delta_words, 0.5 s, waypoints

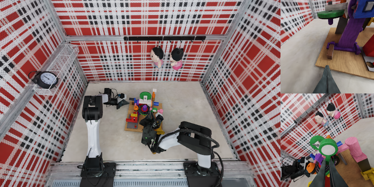R 64 698 417, 17 0 98, 80 58 -14, 10. L -107 845 601, 93 35 13, 10 10 -99, 0. Camera 880, 0 77 64, 100 0 0

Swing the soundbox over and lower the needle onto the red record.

R right 2 down 7 away 4 tipnear 1 cw 3 tipright 5 close 3 L right 0
